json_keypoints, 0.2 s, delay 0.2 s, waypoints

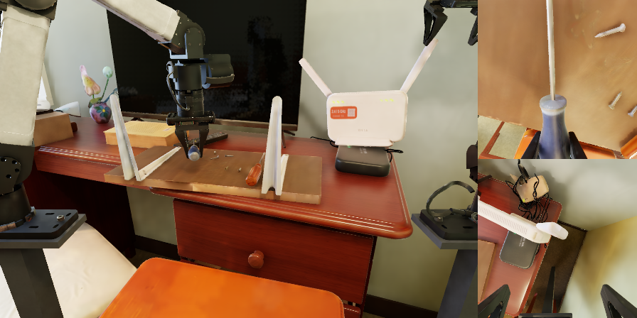R 278 -447 310, 45 0 -89, -1 -100 0, 95. L 214 121 73, 0 -1 -100, 16 -99 1, 27. Camera -408 1 289, 94 2 -35, 2 -100 -1
{"right": {"points": [223.8, -447.0, 416.7, 278.6, -389.8, 309.8, 277.4, -504.4, 309.4]}, "left": {"points": [214.4, 121.6, 192.9, 218.2, 97.6, 73.1, 210.8, 143.7, 72.7]}}

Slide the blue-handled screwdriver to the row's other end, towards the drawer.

{"right": {"points": [223.8, -446.9, 416.8, 278.5, -389.7, 310.0, 277.4, -504.3, 309.5]}, "left": {"points": [224.9, 174.1, 195.8, 222.9, 164.9, 75.8, 224.9, 184.8, 75.9]}}
